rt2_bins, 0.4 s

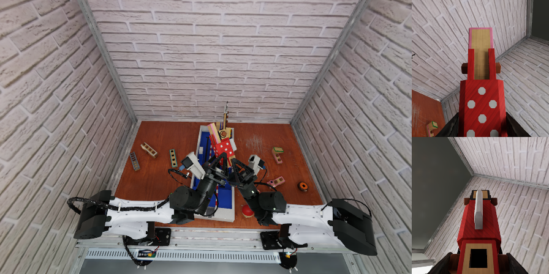R 183 -35 383, 60 54 59, 47 36 -81, 53. L 192 1 404, 85 -41 33, -48 -35 80, 46. Camera -118 50 890, 63 1 -78, 2 -100 1

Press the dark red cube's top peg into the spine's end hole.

0 128 128 128 128 128 128 222 129 128 129 140 137 107 255
